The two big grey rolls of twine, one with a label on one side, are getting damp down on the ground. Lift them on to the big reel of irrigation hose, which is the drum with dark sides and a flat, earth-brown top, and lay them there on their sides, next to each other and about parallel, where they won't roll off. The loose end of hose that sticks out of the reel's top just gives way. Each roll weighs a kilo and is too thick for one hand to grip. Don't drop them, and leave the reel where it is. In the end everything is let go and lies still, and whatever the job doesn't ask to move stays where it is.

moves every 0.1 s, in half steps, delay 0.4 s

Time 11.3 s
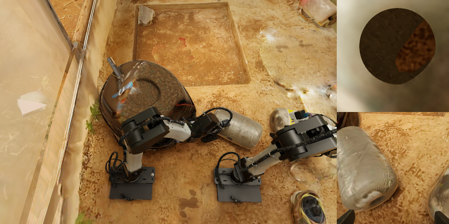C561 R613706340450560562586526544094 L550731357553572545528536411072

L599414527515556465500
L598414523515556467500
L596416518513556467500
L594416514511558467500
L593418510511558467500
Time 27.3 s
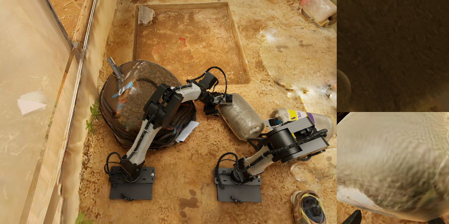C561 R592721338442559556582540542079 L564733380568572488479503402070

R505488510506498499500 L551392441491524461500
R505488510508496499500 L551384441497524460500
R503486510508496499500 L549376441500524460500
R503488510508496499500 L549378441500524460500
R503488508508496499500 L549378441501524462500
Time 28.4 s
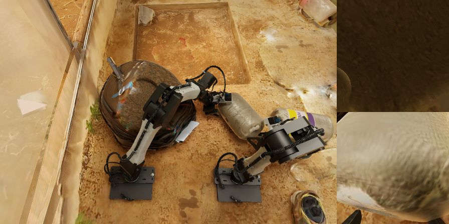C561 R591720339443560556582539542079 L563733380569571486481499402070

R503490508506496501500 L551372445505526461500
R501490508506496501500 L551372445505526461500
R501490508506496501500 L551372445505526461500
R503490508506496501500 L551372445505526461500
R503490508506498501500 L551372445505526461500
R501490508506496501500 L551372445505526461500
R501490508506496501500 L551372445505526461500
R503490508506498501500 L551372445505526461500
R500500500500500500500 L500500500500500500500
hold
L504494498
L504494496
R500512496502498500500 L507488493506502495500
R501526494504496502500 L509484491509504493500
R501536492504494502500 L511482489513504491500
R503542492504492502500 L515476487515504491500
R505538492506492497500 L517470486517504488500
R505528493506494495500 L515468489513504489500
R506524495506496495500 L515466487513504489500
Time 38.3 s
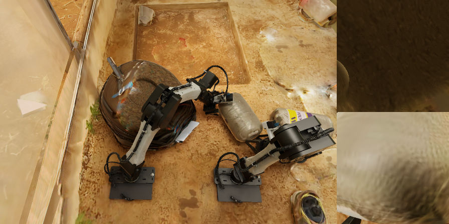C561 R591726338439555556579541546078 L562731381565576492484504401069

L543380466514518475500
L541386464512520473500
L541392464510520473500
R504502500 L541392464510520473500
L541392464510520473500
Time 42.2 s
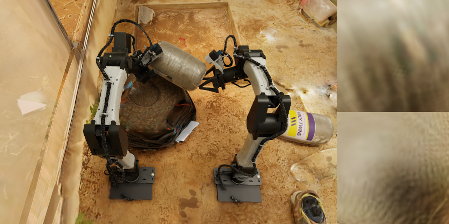C561 R528676383408539499516540590078 L479667394548572551553522418069

R391450560539474529500 L480468474517504482500
R388458556536472527500 L484472477519506484500
R404460547536476527500 L500472480521512484500
R415476542536480523500 L512482481521516486500
R425490535538482519500 L525492482521520486500
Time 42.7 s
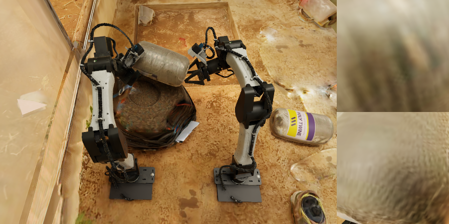C561 R513675390408537487502539592078 L462667393539572557567520429069

R433492534540482517500 L533496485521522488500
R439498531541484514500 L539496487523524488500
R452504530539488511500 L539494489519522490500
R458514530537490507500 L537490491515522491500
R463518533535492507500 L537486491513520491500
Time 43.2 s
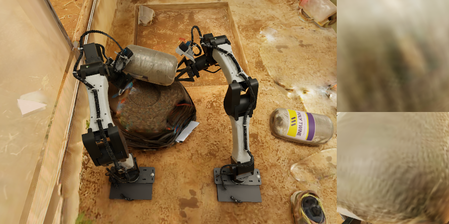C561 R503679394410536478494541591078 L452673392534573560574519436069

R467524533532492503500 L534488493511518493500
R469528533530494501500 L529494491509518493500
R471530535528494500500 L527496492509516493500
R475534536526496498500 L525500492507514493500
R477540536526496496500 L523502492505514493500
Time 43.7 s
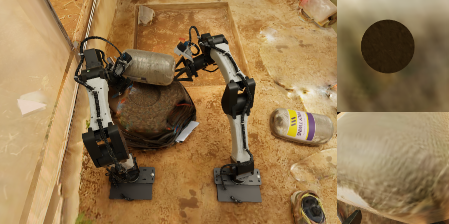C561 R502679395410537477492539592078 L451679392533573559576517437069

R481544538524498494500 L519504492504512496500
R483544538524498494500 L519506492504512496500
R481544538524498494500 L519506492504512496500
R481544538524498494500 L519506492504512496500
R483544538524498494500 L519504492504512496500
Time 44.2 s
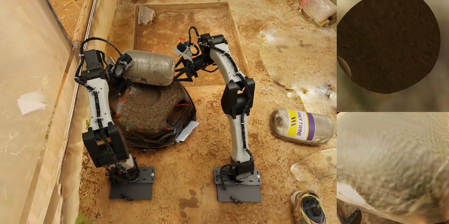C561 R501680395410537476491538592078 L451680392533574559576517437069

R481544538524498494500 L519506492504512496500
R481544538524498494500 L519504490502512496500
R485542539522500494500 L517504488499510494500
R485542539522500494500 L519502486499510494500
R485542539524500494500 L519502486499510494500
R485540537522500494500 L519502486499510494500
R505526536519504492515 L490498483498498502525
R525510534517508488515 L462494477499488508525
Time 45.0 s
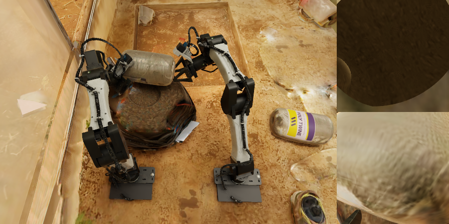C561 R501680395410537476491538592078 L451680393533573560575518436069

R538510541517512488510 L451492468497484510514
R551510550519516486500 L442494461495482512500
R565504555519520486500 L437490449493484513500
R584498563521524486500 L435488441493486511500
R605502553520528478500 L447472442495488514500
R613504534520526472500 L461452447498490520500
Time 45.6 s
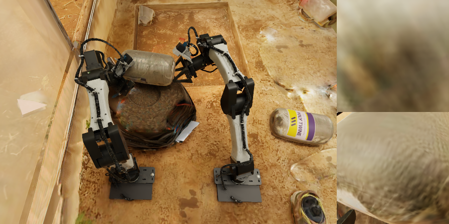C561 R500679394410536475489537592092 L451679392535571561574519435094

R594502522520520472500 L474448456500490522500
R596496516526520472500 L478444460502490524500
R601500511525520470500 L478450460500488526500
R615506510525522466500 L476448460500488528500
R598502521527518469500 L473462466498486526500
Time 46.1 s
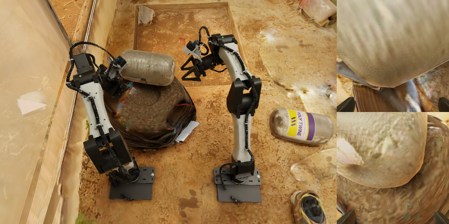C561 R513681398410540484501541591093 L446674386533571562574522436094

R600506519525518468500 L477466468498488524500
R604510513523518466500 L483466469496488524500
R617514506521520464500 L489458471498490526500
R605506511523518468500 L483464471500488524500
R605506509523518468500 L488472473500490522500
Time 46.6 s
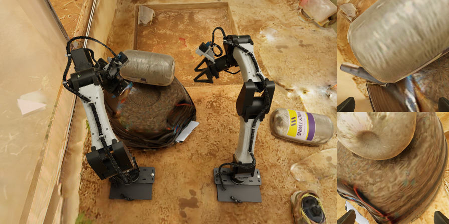C561 R526681395413549492513539591093 L448663383529569566570532436094

R607508505523518466500 L494476474498494522500
R618512500521522462500 L504470480500498522500
R607508507521520466500 L494474480500494520500
R609508506521520464500 L497484484498494518500
R611512502519520464500 L505490486496498518500
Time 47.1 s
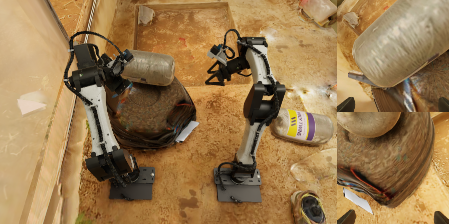C561 R540682393418557499524536590093 L454656381529568567564538433094

R622516497519522462500 L517486488496502518500
R611512502519520464500 L501492492496498518500
R610510500519518464500 L502502498495498516500
R612510498517520462500 L506510501491500517500
R624512491515522461500 L522510504493506517500
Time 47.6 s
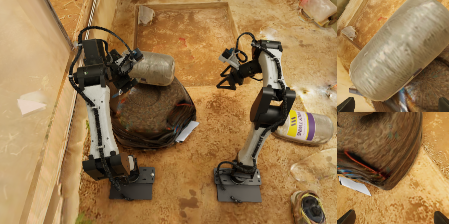C561 R554684389424565507536533587093 L463650379535566566554543428094

R612510496515520465500 L507508505493500517500
R612510490513520465500 L507510507496500518500
R613512486511520463500 L513510509496502518500
R627514479509524461500 L527510512496508520500
R609510484509520465500 L509512511496500518500
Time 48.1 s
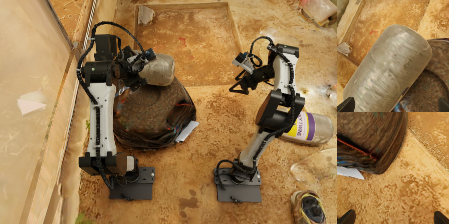C561 R568685385432571515548529583093 L475648378544566560542544421094

R609510480507520465500 L507516515498500518500
R610510476505520465500 L515520515498502520500
R624512467505524463500 L532518517498508520500
R606508475505520465500 L512516521500500520500
R604508471503520466500 L508520523500498520500
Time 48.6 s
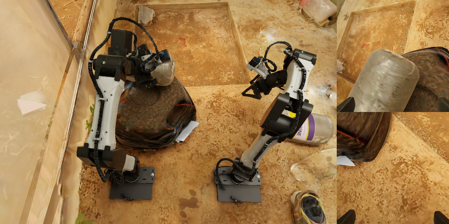C561 R582687381439576522558525577093 L487648378552568552528544415094

R608508468503520466500 L514524523500500520500
R621510461501524464500 L532526523500506520500
R607508466501520466500 L512524527502500518500
R605510465499520466500 L511528529502498518500
R607510461497520466500 L517528531502498518500
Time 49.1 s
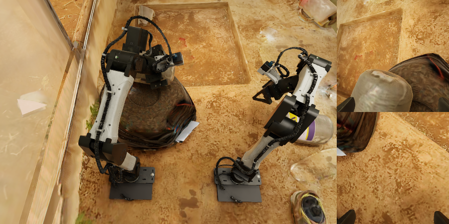C561 R594688376446580526567522571093 L499650378557570543514543411094

R620510453497524466500 L535534533502502518500
R632512446495526464500 L541542537500502518500
R632514444493524464500 L538548541500500518500
R630514446493522466500 L536546543501498516500
R634516446491522467500 L536550543501498514500
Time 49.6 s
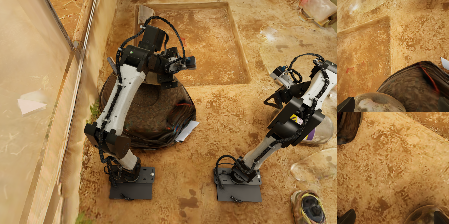C561 R607690369453583530575520563093 L511654377561573532500540408094

R636522444489522469500 L536552543499496514500
R631526440487522471500 L536556543497496514500
R629528436487520471500 L538560543495496512500
R631526434487520471500 L540564541495494510500
R631528432487520471500 L540564539493494509500
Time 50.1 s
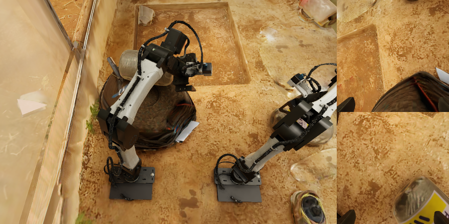C561 R623690361463586535584515551093 L526664377561577519487534407094

R631530432487520471500 L541564537491492507500
R628534431487518471500 L541568537489492507500
R630534430487518469500 L541570537489490507500
R610528444487512469500 L521548536493488507500
R610530444487512469500 L523548534493488507500
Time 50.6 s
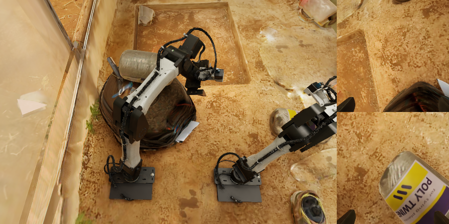C561 R638694352471588537590513542093 L538676378560580508478527406094

R612532444487512469500 L523548534494488505500
R619536441487512469500 L527554534492488505500
R617538440487514469500 L523558532493488507500
R606534445487510469500 L515552533493488509500
R596530451487508469500 L507540536497486508500
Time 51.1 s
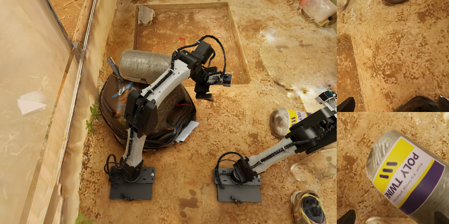C561 R648698345474589536593512536093 L548687379560580499474518405094

R590526456487508471500 L503530534499486506500
R589526456487508471500 L499528532499486506500
R585524456488510473500 L499530532499486508500
R582524455486510473500 L497534532497488510500
R583524457486510473500 L495536533497488510500
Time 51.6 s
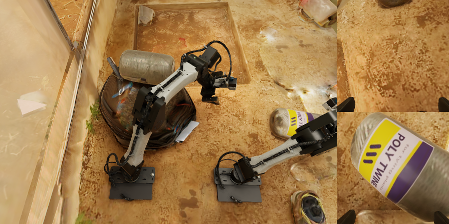C561 R656702340477590536594511533093 L555694379560579493472513405094

R583524457486510473500 L495532533499486510500
R581522457488508473500 L491528531499486510500
R577520459488508473500 L489524531501486510500
R573516459488508473500 L485522531501486510500
R571516462488508473500 L483520534501486510500
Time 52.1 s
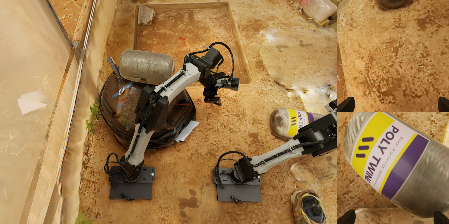C561 R659704339477590536594511532093 L558697379561579491472511405094

R569516462488508473500 L481522532501486510500
R569514462488508473500 L481522532501486510500
R563514466488508475500 L483520530501486510500
R550512478490506481500 L484516525503490510500
R533508491493502485500 L486508521505492508500
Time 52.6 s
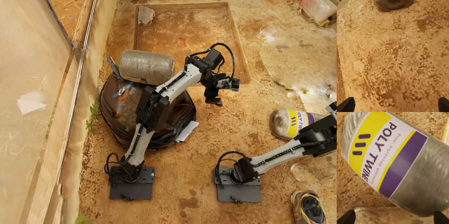C561 R660705338478591536594510532093 L559698379562578490472511405094

R522504498495502490500 L487502517503494506500
R512500501 L489500509
R504500504 L494500503
R498500504 L495504494
R496500504 L497504492
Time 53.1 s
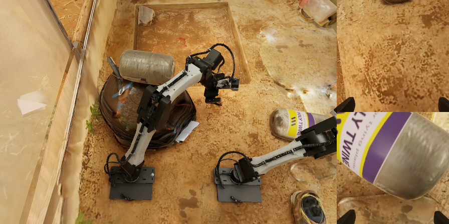C561 R667707333488594532595502530093 L558700381559580493475510404094

R496500502 L497504492
R496500502 L497502494
R496500500 L500502496
R496500500
R496500500
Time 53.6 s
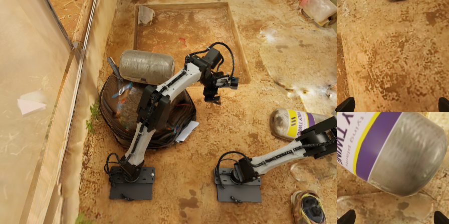C561 R669707333491595531596500528093 L557700383558581495477511403094

R496500502
R496500502
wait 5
R508520497506498503500
R518540496510496505500
R526566498516490505500
R534580495520486502500
R532560497518488498500
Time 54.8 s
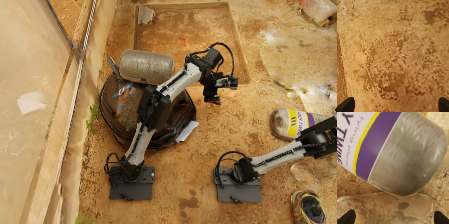C561 R669707333490595531596501528093 L557700382558581494477510403094

R520560504518484498500
R513562513520480498500
R511562515522478498500
R507564511520480498500
R488540519516486499500
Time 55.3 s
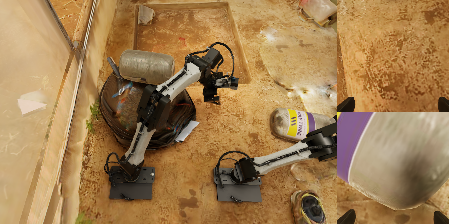C561 R672719332483592536595505532093 L557700382558581494477510403094

R471516531514490499500
R461496538514492503500
R466472543516490501500
R455456558518486502500
R434450576519480510500
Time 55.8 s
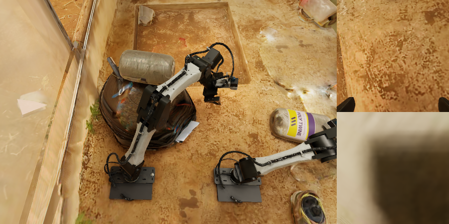C561 R671731334476588542591506540093 L557700382558581494477510403094

R421450583515476511500
R407450586511474513500
R398452577507474513500
R393452566503478514500
R390456554501478512500
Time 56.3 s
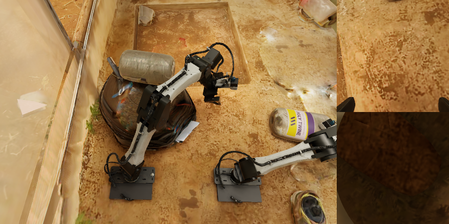C561 R669733337474586544590506543093 L557700382558581494477509403094

R390460546499478512500
R387462536497480512500
R384464528497484512500
R381466516497488514500
R378468511497490514500
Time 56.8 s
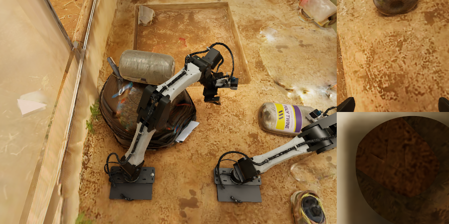C561 R658732348468587539585507553094 L557700382558581494476509403094

R380468505499492514500
R383470498499494512500
R385470492501494512500
R388472488501494512500
R390476482501494512500
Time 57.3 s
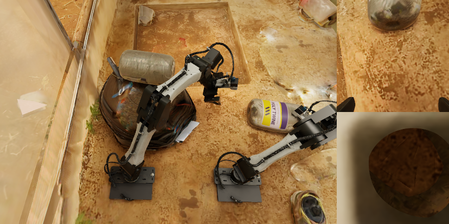C561 R644732351466588533581510557094 L557700382558581494476509403094

R394478477501494512500
R393478473503492512500
R395478473503490512500
R395476473505488512500
R395478471505486512500
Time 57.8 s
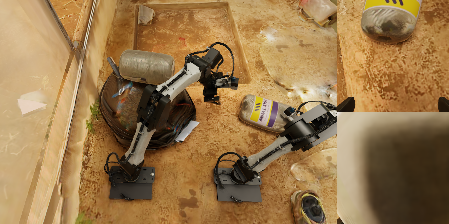C561 R631731347467589531582510556094 L557700382558581494476509403094

R395478471507484509500
R395480471507484511500
R395480475509482509500
R400480481511482511500
R413482488509484511500
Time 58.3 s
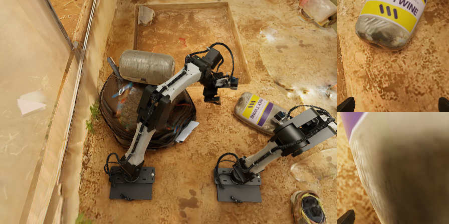C561 R620730341468590530582510557094 L557700382558581494476509403094

R417484491509484513500
R419484493509484513500
R417486493509486513500
R421486497509486513500
R426484498509486513500
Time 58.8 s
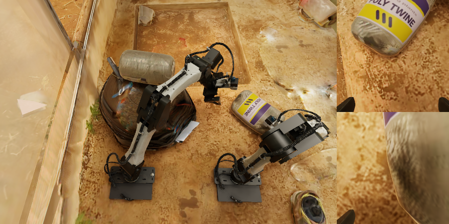C561 R610729337469590530580507560094 L557700382558581494476509403094

R430484500509488513500
R432484500509488513500
R432486502509488513500
R434486502509490513500
R440486503509490515500
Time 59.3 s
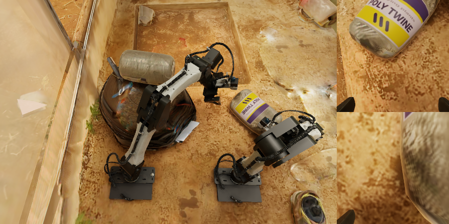C561 R604729335469590530578506563094 L557700382558581494476509403094

R448486503509492515500
R452486504509492515500
R452486504509492515500
R452486504509492515500
R452486504509492515500
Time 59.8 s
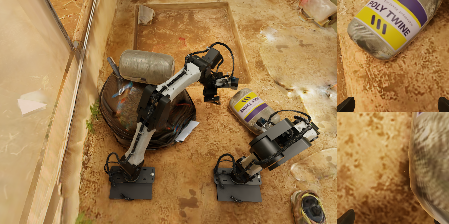C561 R601729335469590529576505565094 L557700382558581494476509403094

R456486504509494513500
R460488505509494513500
R460488505509494513500
R462488505509494511500
R468488505509494511500
R474490506509496509500
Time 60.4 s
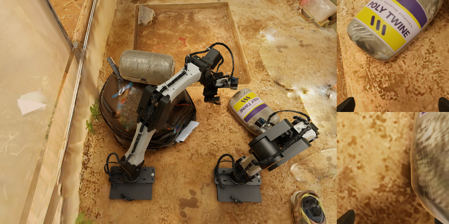C561 R600728335468590529576506565094 L557700382558581494476509403094

R483492508507496505500
R489494507506498503500
R493494507506498501500
R501496506
R505496506
